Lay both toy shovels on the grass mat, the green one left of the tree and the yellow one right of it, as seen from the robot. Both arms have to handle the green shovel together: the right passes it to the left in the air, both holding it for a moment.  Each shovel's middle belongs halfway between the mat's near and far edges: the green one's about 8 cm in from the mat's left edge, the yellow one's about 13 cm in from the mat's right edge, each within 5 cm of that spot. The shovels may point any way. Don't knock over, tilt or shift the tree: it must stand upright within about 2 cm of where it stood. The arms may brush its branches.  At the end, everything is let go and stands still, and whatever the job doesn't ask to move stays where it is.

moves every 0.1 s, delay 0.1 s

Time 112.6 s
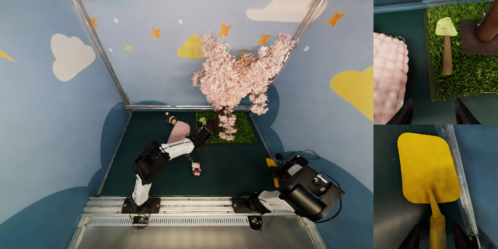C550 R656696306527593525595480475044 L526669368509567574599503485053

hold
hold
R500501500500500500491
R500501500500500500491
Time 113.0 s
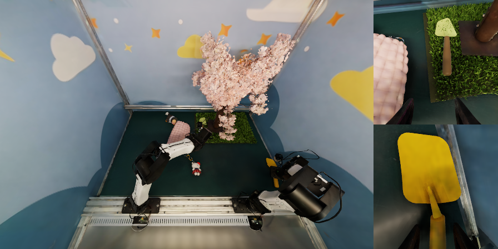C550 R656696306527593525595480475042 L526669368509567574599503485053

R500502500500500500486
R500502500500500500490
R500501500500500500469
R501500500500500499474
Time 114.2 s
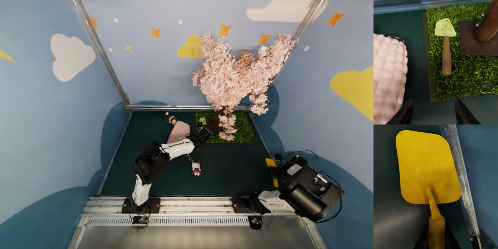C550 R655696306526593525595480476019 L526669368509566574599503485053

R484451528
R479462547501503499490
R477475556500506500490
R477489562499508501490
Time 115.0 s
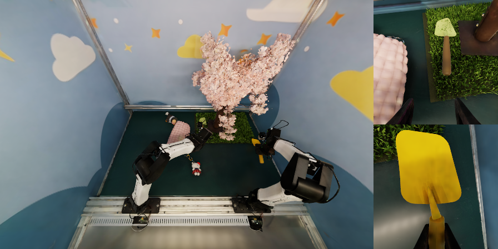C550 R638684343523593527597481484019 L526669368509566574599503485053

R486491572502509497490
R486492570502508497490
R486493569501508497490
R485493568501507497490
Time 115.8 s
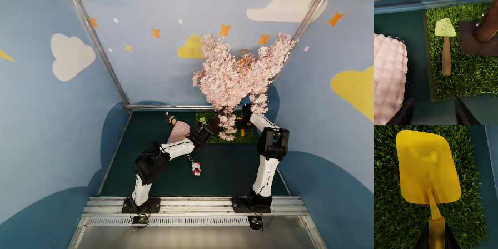C550 R623683395524591533596482480019 L526669368509566574599503485053

R499516519496505497490
R502522506496505497490
R505523502497505497490
R507517500499504497490
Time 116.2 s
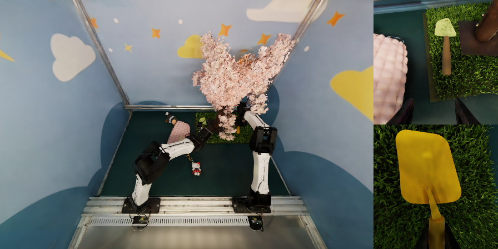C550 R620689403525592530596481479019 L526669368509566574599503485053

R508511501500504497490
R508505502501503497490
R508502503501503497490
R508502502501503497490
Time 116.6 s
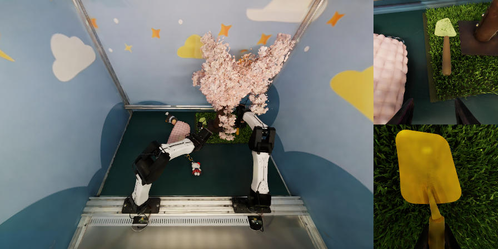C550 R620693402525592529596481478019 L526669368509566574599503485053

R507502501501503497490
R507502501501503497490
R507501501500503497490
R508500501501503497490
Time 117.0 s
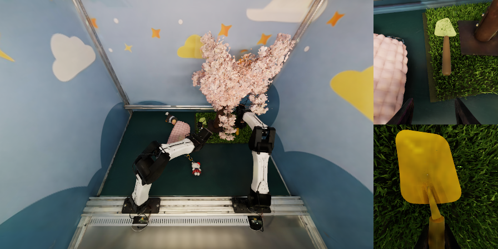C550 R620693402525592529596481478019 L527669368509567574599503485053

R508500501501503497490
R508500501501503497490
R508500501501503497490
R507500501500503497490
R507500501500503497490
R506499501500503497490
R506500501500502498490
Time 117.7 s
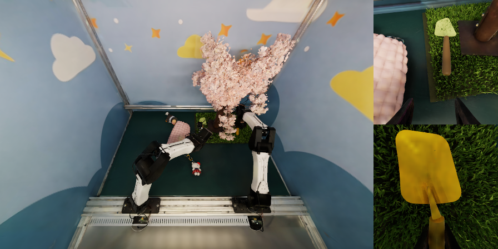C550 R621693402526592529595481477019 L527669368509567574599503485053

R505500501
R505500501
R505499501
R505499501
R505500501
R505500501
R505500501
R505500501
R505499501
R504499501
R503499501
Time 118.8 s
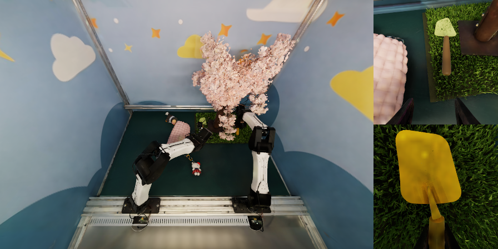C550 R621693402527592529595480476019 L527669368509567574599503485053

R503499501
R503499501
R503499501
R502499500
R502499500
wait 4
R501499500500500499536
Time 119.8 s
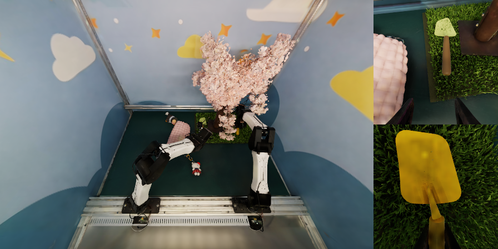C550 R622693402527592529595479476019 L527669368509567574599503485053

R501499500500500499536
R500499501500500500529
R499500501
hold
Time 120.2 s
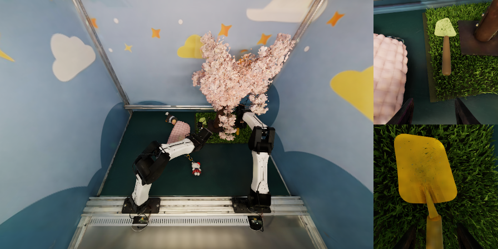C550 R622693403529591529594478476053 L527669368509567574599503485053

R498500499
R497497499
R496494498
R494481495
R492469491
R491458482502500501500
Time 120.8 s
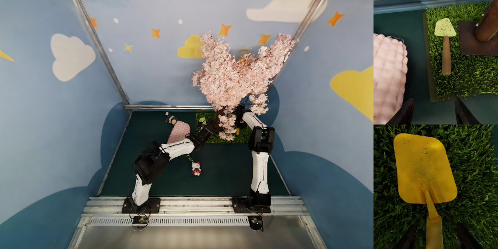C550 R622693402529592528594478476053 L527669368509567574599503485053

R489447473504499500500
R490449461507498500500
R493456459511498499500
R498470455513498499500
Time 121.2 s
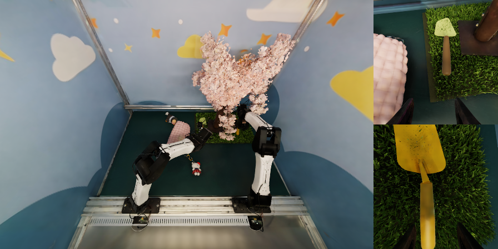C550 R621685391529592526594477476053 L527669368509567574599503485053

R501479455515497498500
R503482453516496498500
R503480452518496497500
R505477460518496497500
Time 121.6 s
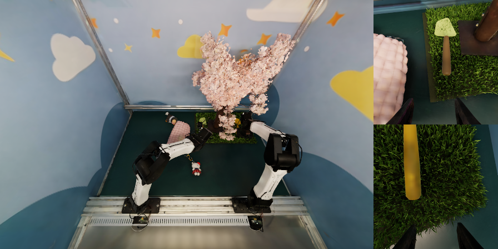C550 R620684370530590531594477476053 L527669368509567574599503485053

R505477466518496498500
R503480482515496498500
R501485489511497499500
R498488500508497500500
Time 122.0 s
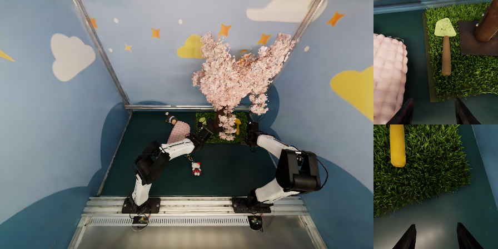C550 R622681357532585542594477475053 L527669368509567574599503485053

R498491501506497500500
R498491501505497500500
R498491500504498501500
R498491500504498501500
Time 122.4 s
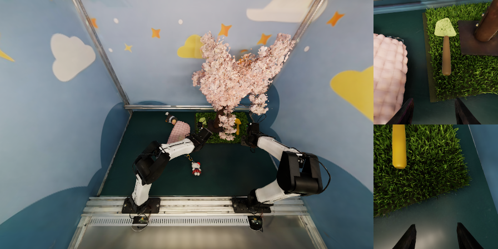C550 R622681358533584544594477475053 L527669368509567574599503485053

R498490500504498501500
R498491500504498501500
R498490500504498501500
R498491500504498501500
R498491500504498501500
R497490500504498501500
R497491500504498501500
R497491500504498501500
R497491500504498501500
R497491500504498501500
R497491500504498501500
R498492500504498501500
R498495500502498501500
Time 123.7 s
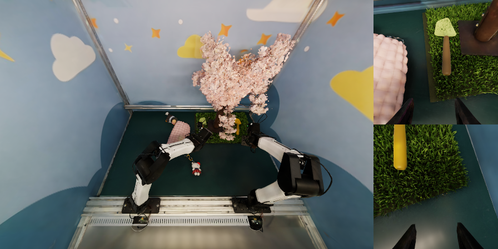C550 R622679358533583546594477475053 L527669368509567574599503485053

hold
R498501500
R498501500
R498501500
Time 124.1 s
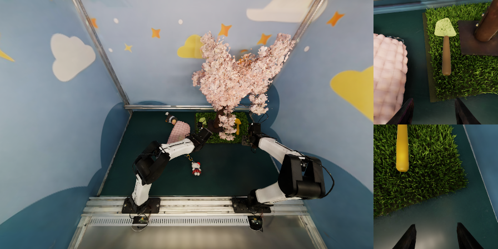C550 R622678358532582548594477475053 L527669368509567574599503485053

R498501500
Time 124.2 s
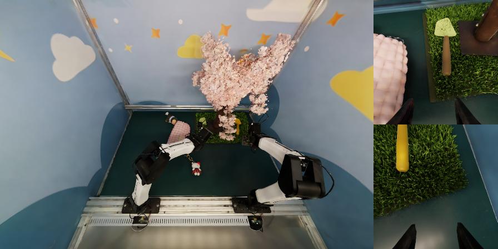C550 R622678358532582548594477475053 L527669368509567574599503485053

done
